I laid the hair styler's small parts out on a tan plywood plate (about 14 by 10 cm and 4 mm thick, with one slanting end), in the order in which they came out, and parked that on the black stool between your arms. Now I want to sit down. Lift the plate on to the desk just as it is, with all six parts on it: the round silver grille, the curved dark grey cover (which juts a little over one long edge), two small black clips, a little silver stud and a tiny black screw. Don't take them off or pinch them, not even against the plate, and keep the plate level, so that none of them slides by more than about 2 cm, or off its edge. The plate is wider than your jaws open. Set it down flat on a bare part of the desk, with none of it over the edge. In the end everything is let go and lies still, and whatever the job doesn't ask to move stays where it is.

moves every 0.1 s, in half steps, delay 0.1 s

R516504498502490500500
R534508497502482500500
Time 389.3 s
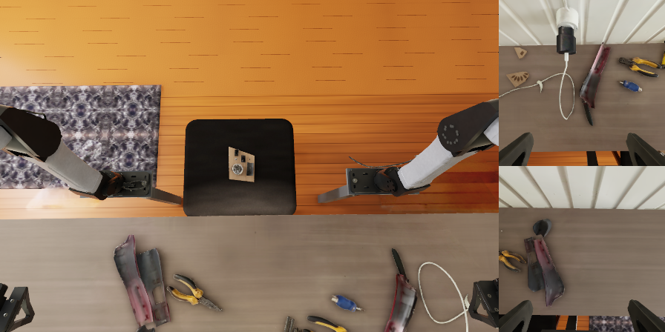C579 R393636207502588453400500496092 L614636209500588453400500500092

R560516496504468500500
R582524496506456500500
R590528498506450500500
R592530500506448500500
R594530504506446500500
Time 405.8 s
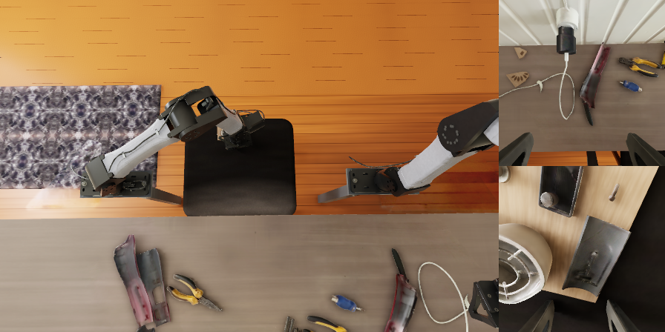C579 R492781325501600500597499523051 L614636209500588453400500500092

R504418496
R496396514
R495384528
R489396534
R475416533
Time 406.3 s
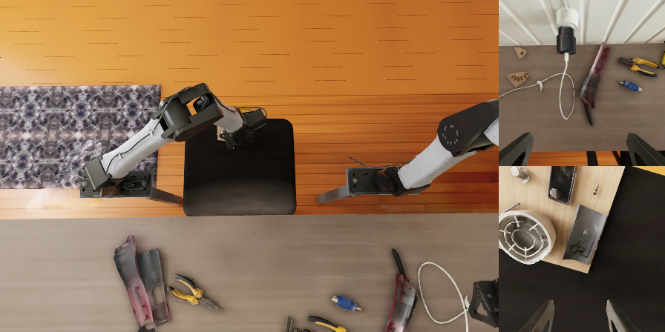C579 R493769328502600501597498525051 L614636209500588453400500500092

R474444515
R480460499498500506500
R488468490498502506500
R494466492
R496466492
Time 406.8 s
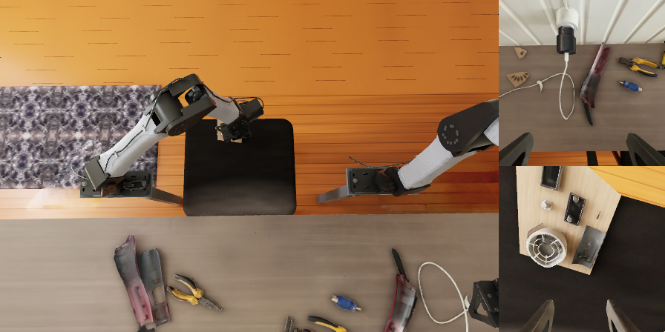C579 R490766331500600500597500526051 L614636209500588453400500500092

R498466494
R500470496
R502478500
R500490498
R496500496
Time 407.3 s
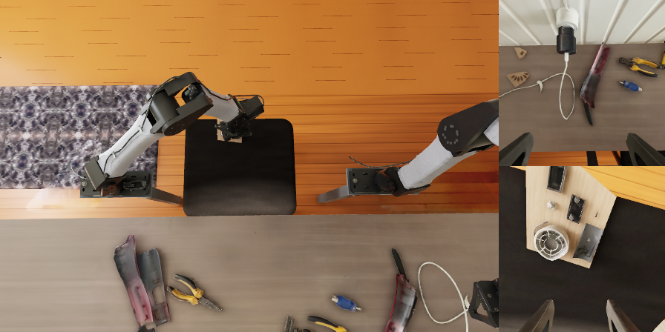C579 R490761331500600501597500526051 L614636209500588453400500500092

R496504496
R498504498
hold
hold
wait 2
R498502512494498492479
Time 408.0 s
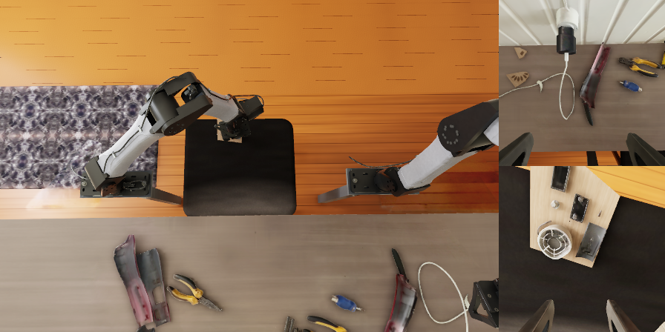C579 R489762331499600500597501526051 L614636209500588453400500500092

R493502526490494484479
R489502544483490470489
R490498564479484455500
R498494574479484443500
R512488572482488436500
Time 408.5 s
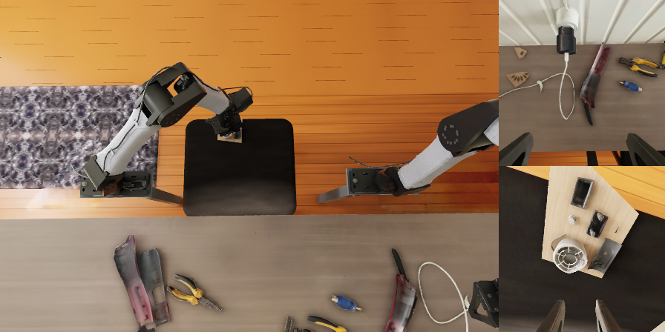C579 R480764338508599491594495534031 L614636209500588453400500500092

R524484567488494430500
R528484563492498426500
R524486561496502424500
R519490558498504424500
R513498552502506424500
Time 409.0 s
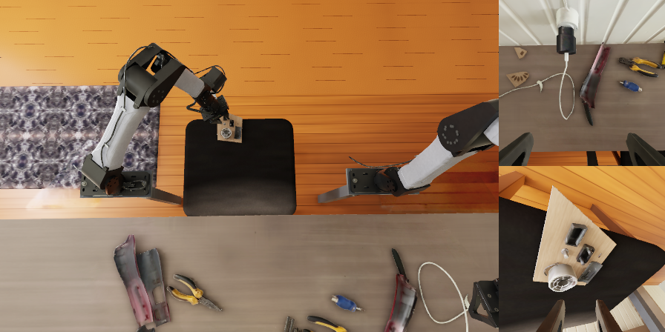C579 R478762350542590488584467542031 L614636209500588453400500500092

R507510542504510426500
R499520528506512428500
R499518524510514428500
R501512526516516428500
R501506528520518426500
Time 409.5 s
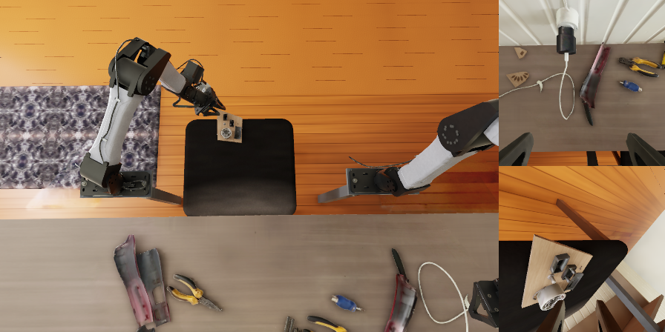C579 R473766358569571489568440542031 L614636209500588453400500500092

R503502534526520427500
R503498538530520427500
R499496532534522427500
R495498524536522429500
R490500514536524431500
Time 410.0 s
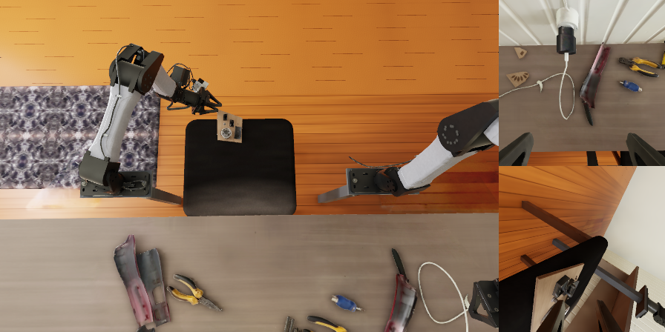C579 R471771364588546492546416530031 L614636209500588453400500500092

R486502508536526433500
R484502504538526435500
R482500500536526439500
R482498490529524447500
R482496484523520459500
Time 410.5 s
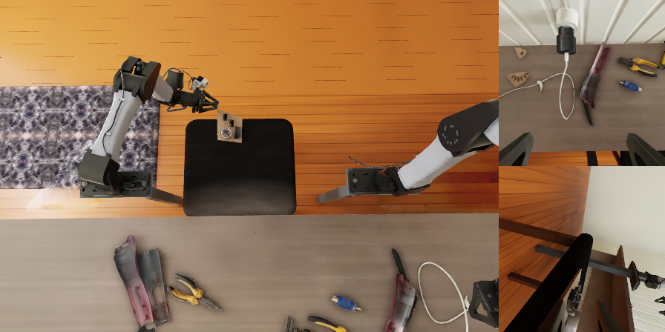C579 R468776368597521489522403511031 L614636209500588453400500500092

R484496482517514468500
R482500482513510474500
R480506481509508478500
R478510483509508480500
R480508485509508480500
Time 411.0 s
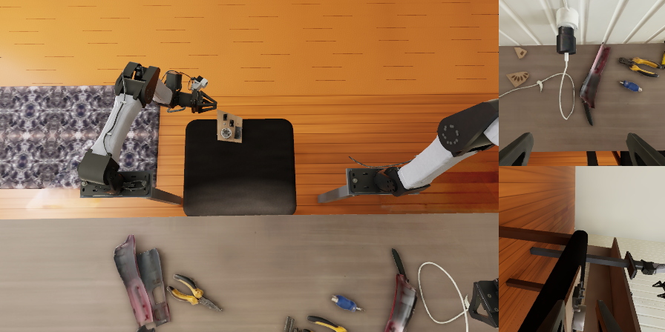C579 R467777368598515488516401505031 L614636209500588453400500500092

R484504484506508482500
R487504478502508482500
R489504474498508484500
R489504476498506484500
R489500478498506484500
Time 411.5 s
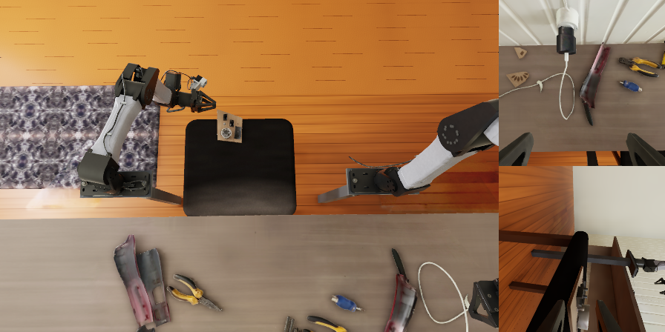C579 R466778369598514488515401503031 L614636209500588453400500500092

R489500480500506484500
R490498482500506486500
R494492490502506490500
R500486498504506492500
R502488502504504494500
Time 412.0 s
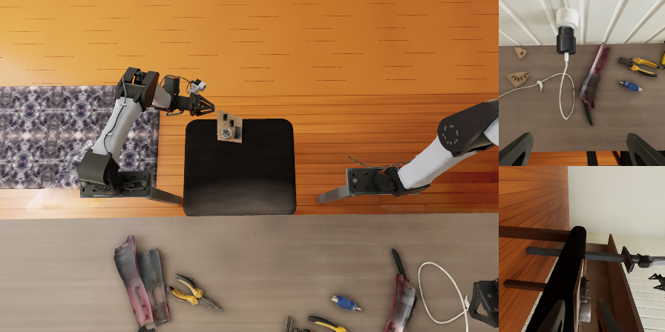C579 R465779366599508486509400503031 L614636209500588453400500500092

R500494500
hold
hold
hold
hold
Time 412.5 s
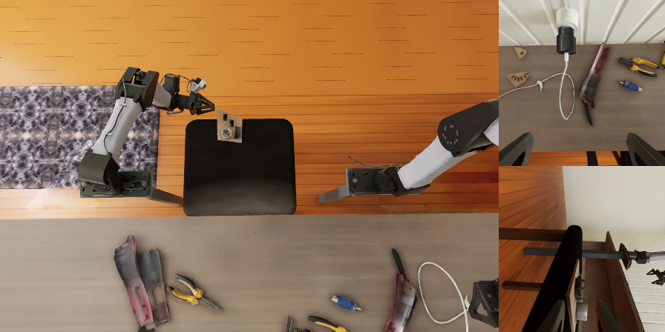C579 R465777366599506485507400502031 L614636209500588453400500500092

R504508496
R510516494498502502500
R518518490498506500500
R522520485498508500500
R518518482496506500500
R523514475496508500500
R525514475496508500500
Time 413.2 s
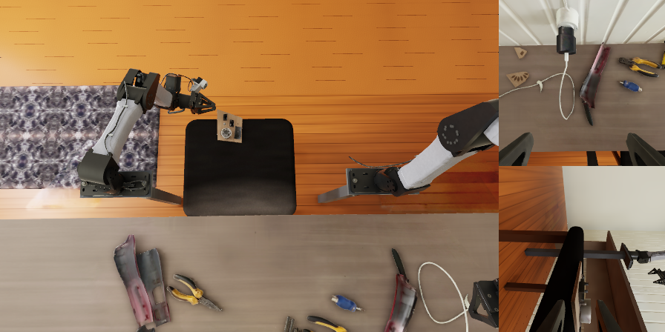C579 R466779367598506484507400501031 L614636209500588453400500500092

R527510477496510500500
R527508481496510500493
R524506483496508500493
R519508480496508500492
R517510478496506500500
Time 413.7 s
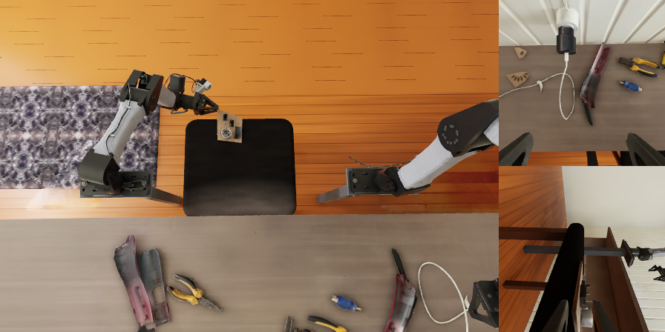C579 R469780366598506480506400500022 L614636209500588453400500500092

R513508480496506500500
R512508482496504500500
R510508484
R510508484
R510508484
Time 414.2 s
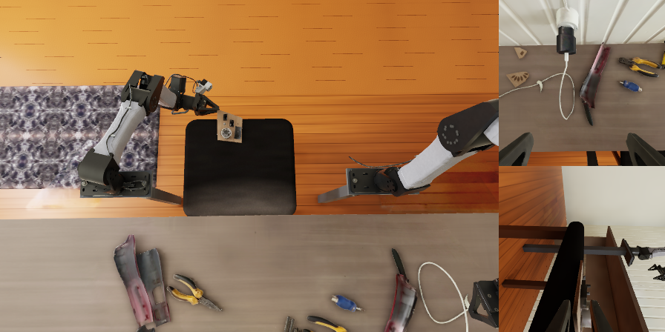C579 R469780365598506480506400502020 L614636209500588453400500500092

R510506486
R508504488
R506502494
hold
hold
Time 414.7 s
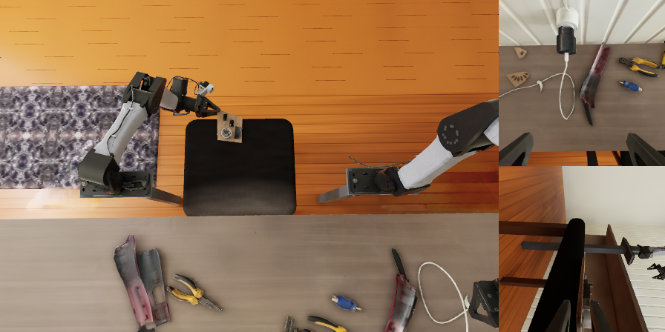C579 R471781363597505478506400503020 L614636209500588453400500500092

hold
hold
R502500498500502500493
R502500498500502500493
R504498498500502500492
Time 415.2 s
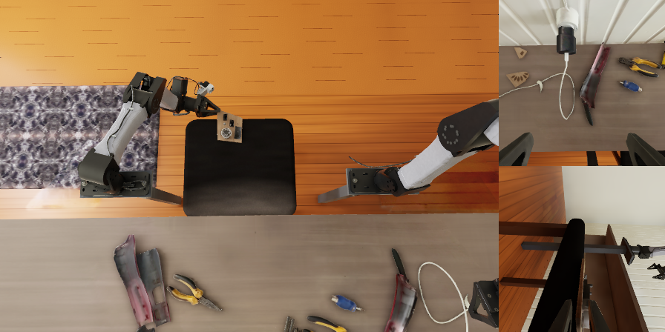C579 R471781363597505478506400502013 L614636209500588453400500500092

R502498496
R502498496
R502496496
R500494498500500500492
R500492498500500500492
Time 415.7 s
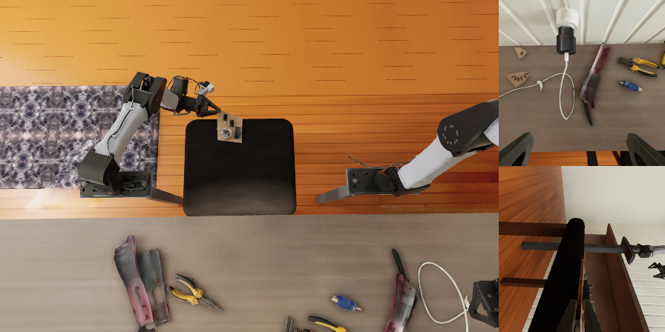C579 R471781363597505477505400502004 L614636209500588453400500500092

R500490498
R500488498
R502484502500500502500
R502478506
R504472512
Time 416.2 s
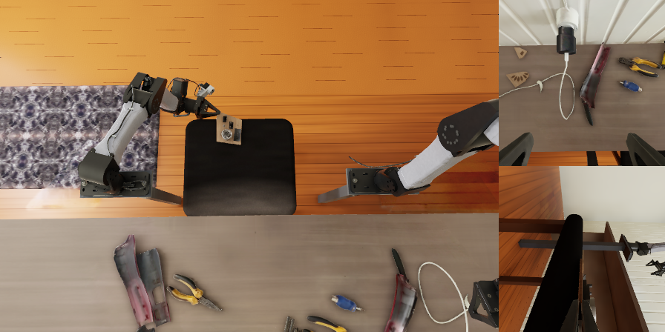C579 R470780361597503476504400503003 L614636209500588453400500500092

R506466516504498504497
R507466524506498504497
R507468526506498504497
R507472526506498504497
R507474524506498504497
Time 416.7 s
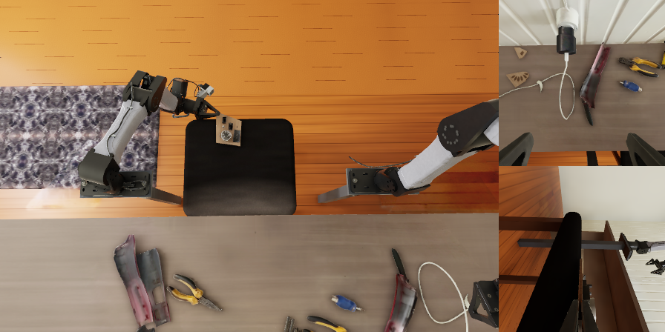C579 R470779360597503476504400502004 L614636209500588453400500500092

R507474524504498504497
R507474526504496504497
R507476528506496502497
R505484520
R502494512
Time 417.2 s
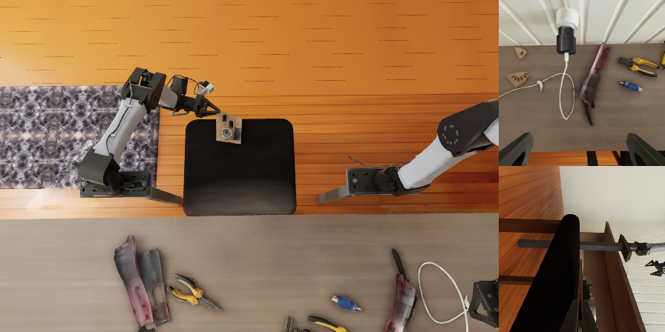C579 R471776362597505477505400501004 L614636209500588453400500500092

R500500504
hold
hold
hold
R498504496
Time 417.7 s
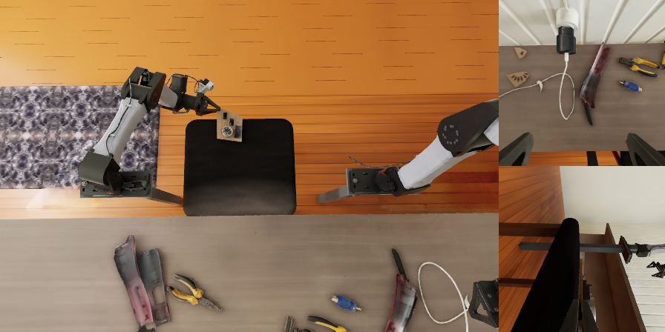C579 R471776363597505477505400500004 L614636209500588453400500500092

R498504496
R498504496
R498504496
R502478492498502502497
R504452490
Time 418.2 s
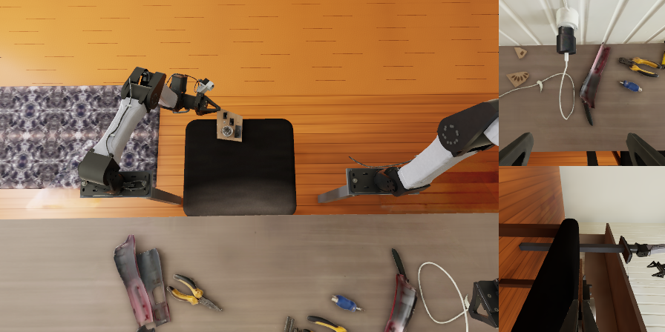C579 R471776363597505477506400501004 L614636209500588453400500500092

R510408492500504500497
R520370507506506498497
R524350511512508496497
R524346511512508496497
R522354501510508496497
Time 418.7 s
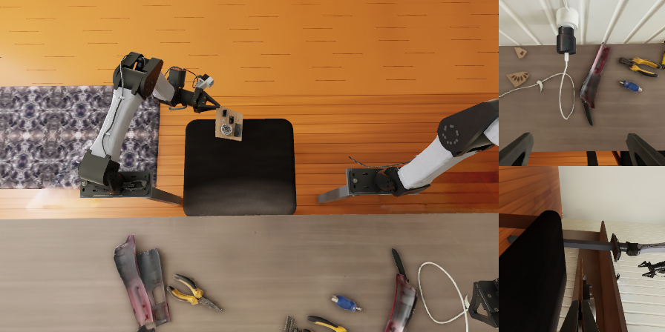C579 R473753361596506474506400501004 L614636209500588453400500500092

R518362488504508498497
R527372473498512500497
R535376463496516500497
R549384449496520500497
R556388437496524500497
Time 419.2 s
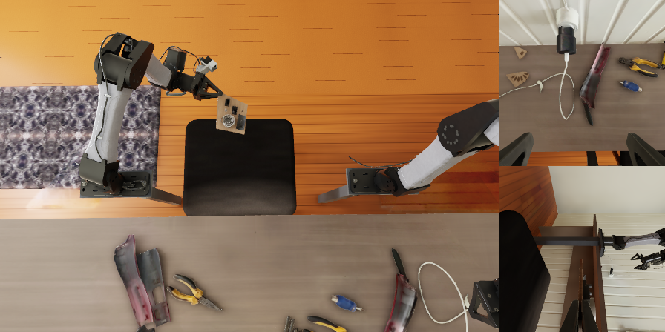C579 R480726358594506467506400496004 L614636209500588453400500500092

R560400422494528500497
R562408416492528502497
R554426415492528502497
R546440421492526502497
R538450427492522502497
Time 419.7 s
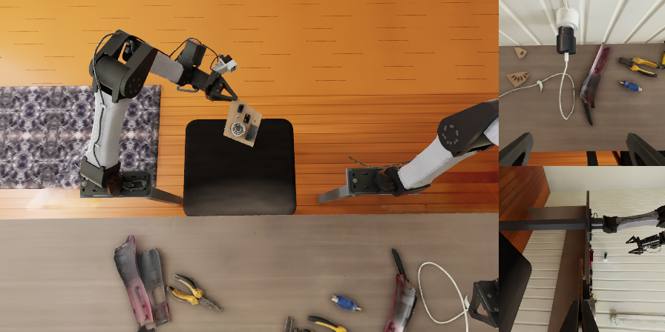C579 R493710343587507451505400495004 L614636209500588453400500500092

R521464453492514500497
R523460453496516498497
R527458447496518498497
R536452431496522498497
R527458445496518498497
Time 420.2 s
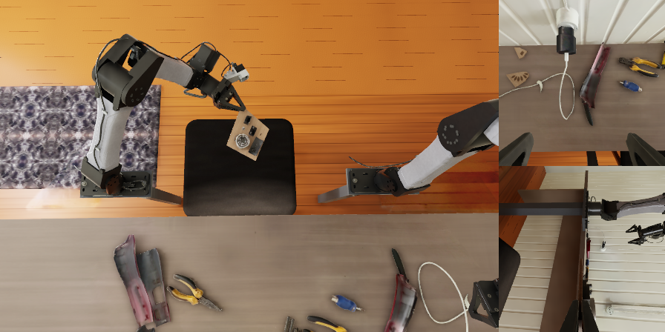C579 R500705331580507441506400497004 L614636209500588453400500500092

R525460445498518496497
R525460443498520496497
R532458431498522496497
R525460447498518496497
R527458443500520494497
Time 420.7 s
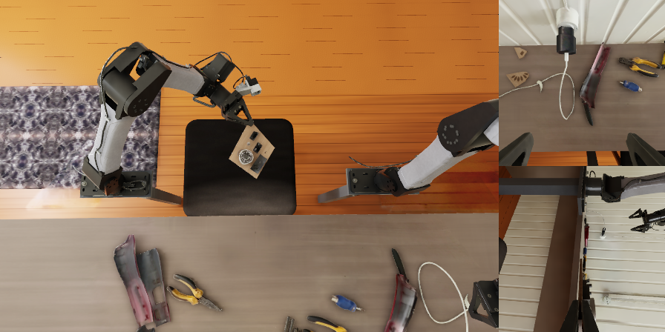C579 R505702317572507431507400497004 L614636209500588453400500500092

R525458445500520494497
R530458433500522494497
R523460449500518494497
R521462443500520494497
R520466440500520494497
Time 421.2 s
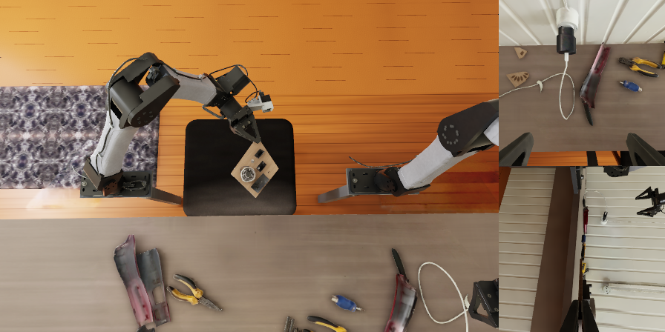C579 R510700305563508422507400496004 L614636209500588453400500500092

R522466427498522494497
R517470442498518494497
R514474438498518496497
R514474438498518494497
R516472426498522494497
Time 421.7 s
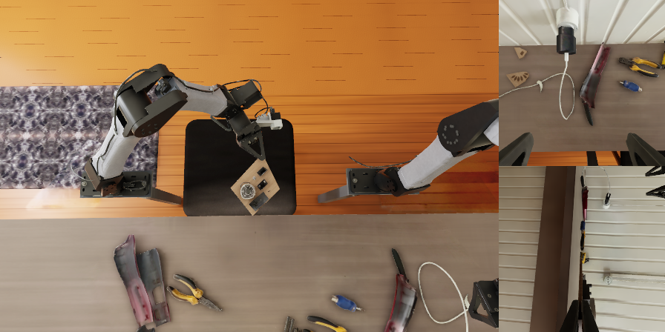C579 R512700292553508415506400495004 L614636209500588453400500500092

R513472442498518494497
R512472438496518494497
R508474438496518496497
R506476424496522496497
R505476442496516496497
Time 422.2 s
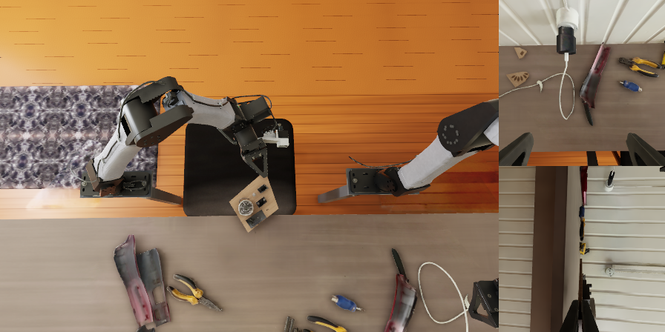C579 R513699278541508409505400494004 L614636209500588453400500500092

R504476436496518496497
R502478436496518496497
R500478424496522496497
R501478442496516496497
R498482438496518496497
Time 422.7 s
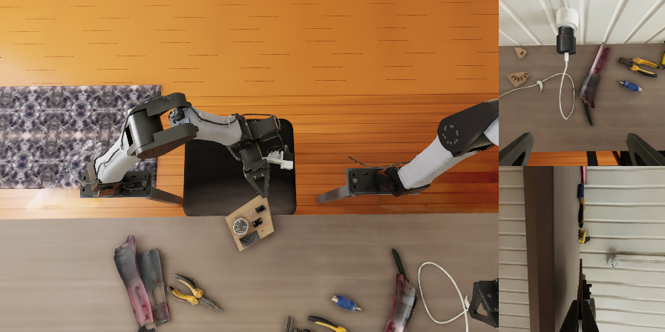C579 R512699263528508404504400493004 L614636209500588453400500500092

R496484438496518496497
R494486426496520496497
R495486442496516496497
R493492444498516498497
R493496454498514498497
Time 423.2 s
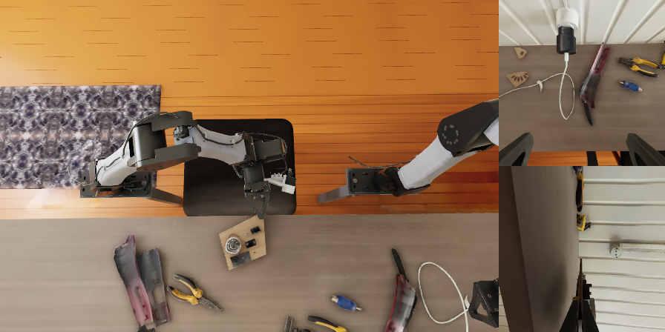C579 R510699249517508402503400493004 L614636209500588453400500500092

R493500454498512500497
R495500462498512498497
R497508468498510498497
R499514478498506500497
R502520484500504498497
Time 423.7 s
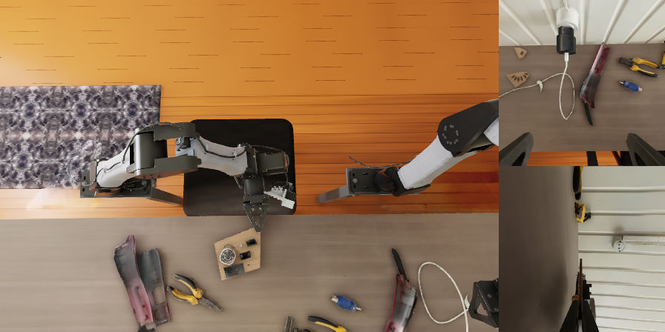C579 R508699243510508401501400492004 L614636209500588453400500500092

R502522486
R500530490
R498536494502502506497
R496536498502500508497
R496536498502500508497
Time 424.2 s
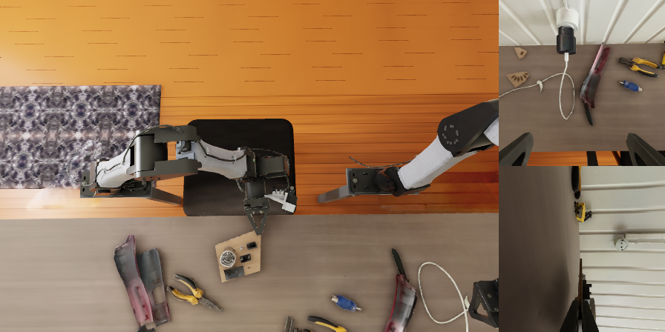C579 R509701241510509401498400491004 L614636209500588453400500500092

R498532498504500506497
R498532498502500508497
R496532498502502508497
R496528498500502508497
R498524498500502506497
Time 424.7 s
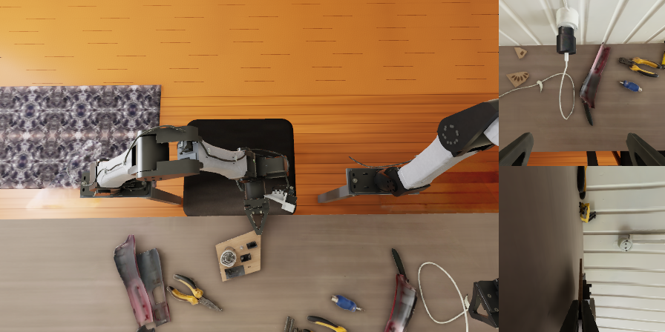C579 R509703241510511401499401489004 L614636209500588453400500500092

R498518498500500506497
R500516498
R500516498
R500512498
R500506498
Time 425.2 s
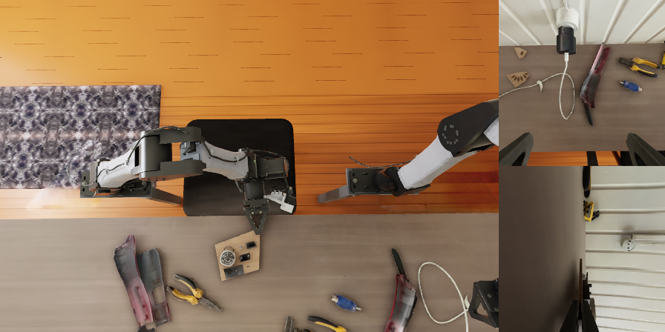C579 R508705241509511401502401489004 L614636209500588453400500500092

hold
R504496500
R504496500
R502496500
hold
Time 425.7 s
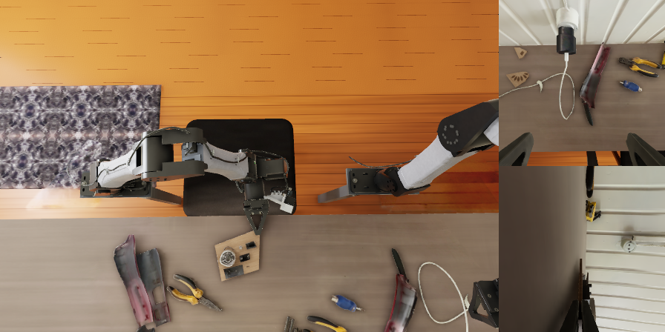C579 R508705241509511401503401489004 L614636209500588453400500500092

hold
hold
hold
R498498500506500500514
R498496500512500498507
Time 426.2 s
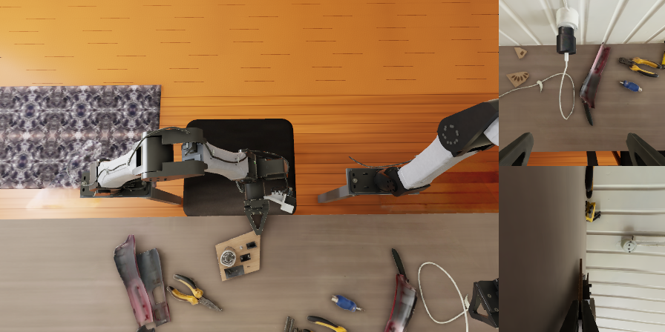C579 R508705241510511401502401489006 L614636209500588453400500500092

R500494500524502499509
R498498498536502499500
R498496500544506499507
R494494502550508499505
R494490510544506499500
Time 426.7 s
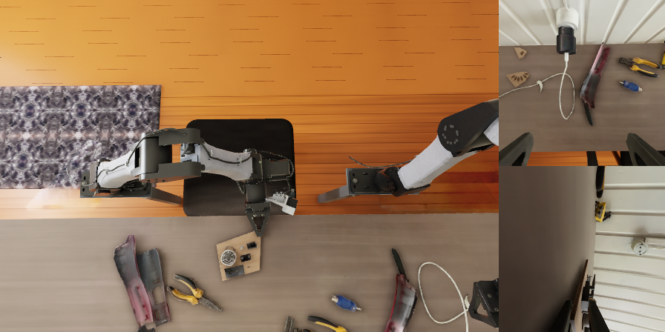C579 R510706240507527404503404474018 L614636209500588453400500500092

R490488518534502501500
R487486530524496501500
R491486538516494498500
R489482550510490498500
R486480560506486500500
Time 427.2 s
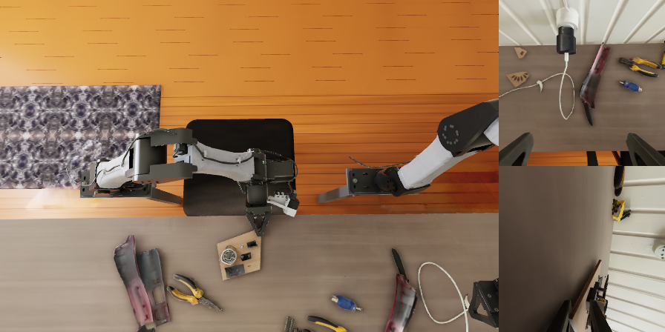C579 R509706242507539408502408461019 L614636209500588453400500500092

R484468578504482500526
R488458580504480498526
R486462568506484500514
R482460566506484504518
R480448562504484504518
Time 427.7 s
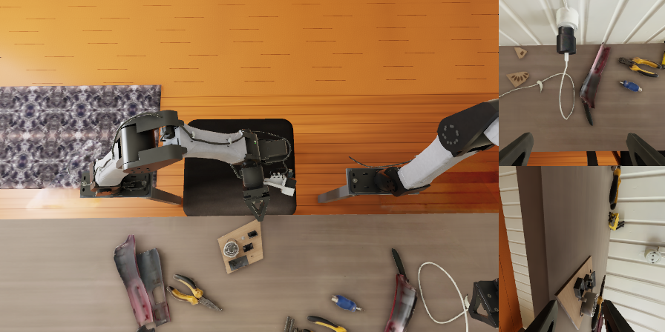C579 R509702255518539410506408461053 L614636209500588453400500500092

R479442551502486502517
R479442545502488502508
R479462525502494504500
R478480513502498506500
R482486510
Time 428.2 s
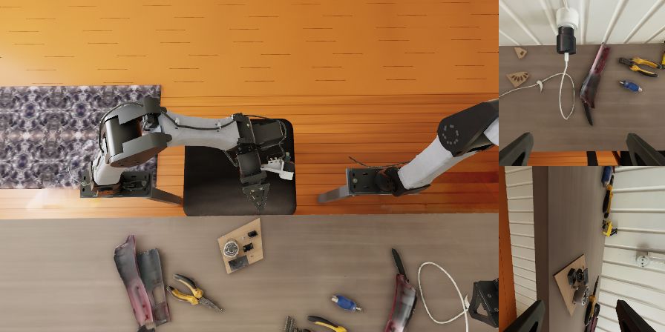C579 R509694261524540411509408461069 L614636209500588453400500500092

R484486510
R486486510
R488486510
R490486510
R494488508
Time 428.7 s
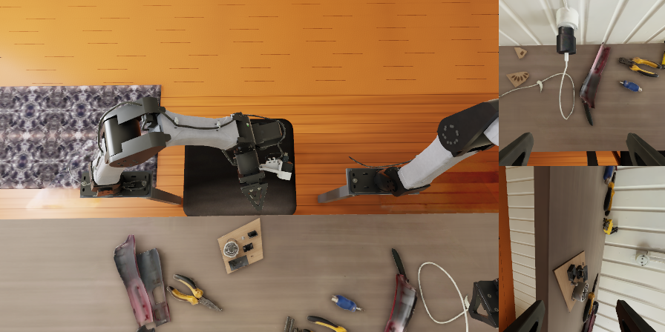C579 R508693261523541412510409461069 L614636209500588453400500500092

R496494504
R496502500
R498504500
hold
hold
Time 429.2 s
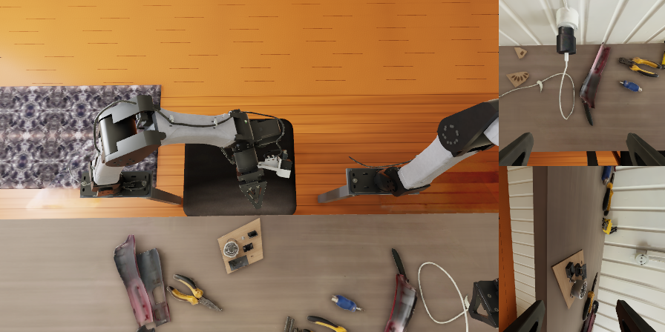C579 R507692262524541412510409460069 L614636209500588453400500500092

hold
hold
hold
hold
hold
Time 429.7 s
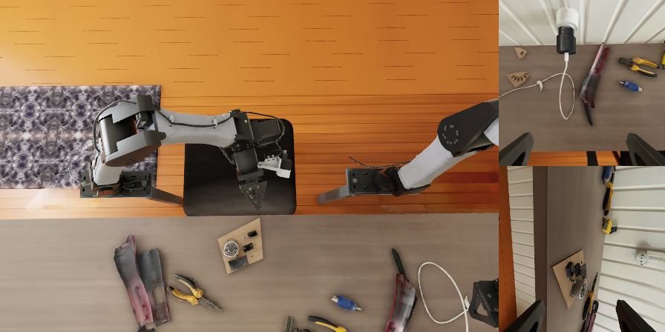C579 R507692262524541412510409460069 L614636209500588453400500500092

hold
hold
hold
hold
hold
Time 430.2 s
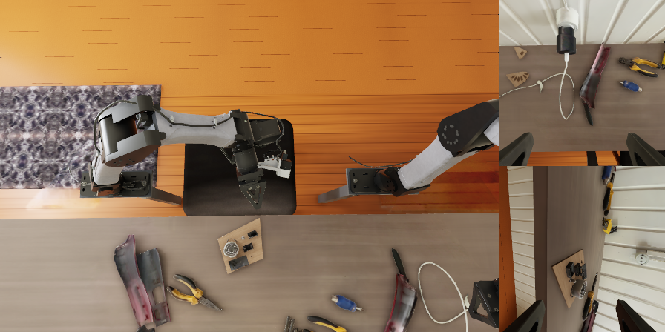C579 R507692262524541412510409460069 L614636209500588453400500500092

done
